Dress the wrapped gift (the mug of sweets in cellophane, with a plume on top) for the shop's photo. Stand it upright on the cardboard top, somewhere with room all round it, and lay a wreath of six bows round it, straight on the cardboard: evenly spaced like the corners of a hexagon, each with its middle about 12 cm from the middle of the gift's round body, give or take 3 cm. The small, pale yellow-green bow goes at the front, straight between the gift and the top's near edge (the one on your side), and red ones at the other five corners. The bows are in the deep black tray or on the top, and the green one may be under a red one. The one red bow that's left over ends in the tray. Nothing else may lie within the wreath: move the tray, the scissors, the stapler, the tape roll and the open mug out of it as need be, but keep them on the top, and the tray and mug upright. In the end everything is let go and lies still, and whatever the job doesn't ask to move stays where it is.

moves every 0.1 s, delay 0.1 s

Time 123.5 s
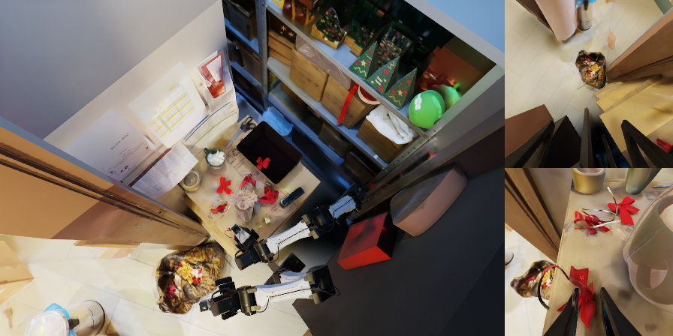C574 R480831269446563556571499570030 L463808201453587488476500597094

R504508502500500497500
R504507502500500497500
R504507502500500497500
R504507503501500497500
R504507503501500497500
R504507503501500497500
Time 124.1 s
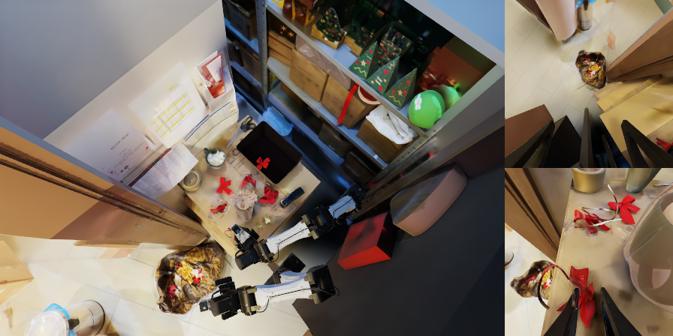C574 R480832269446563556571499570030 L463808201453587488476500597094

R504507502500500497500
R499493500
R499494499
R499494499
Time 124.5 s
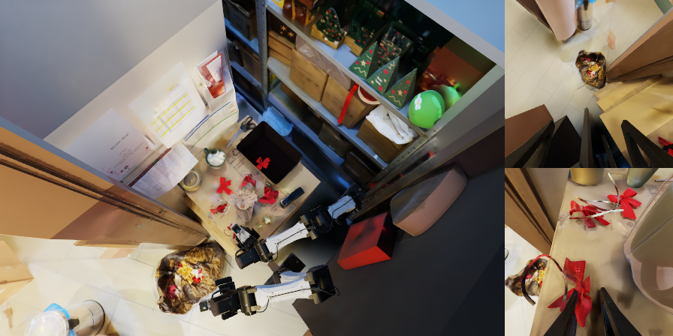C574 R481835270448565556571496570030 L463808201453587488476500597094

R499494499
R499494499
R499494499
R499494499
R499494499
R499494499
R499494499
R502482496
R505470494
R514452488
R522434481
R532415484498500503500
R537396485496499508500
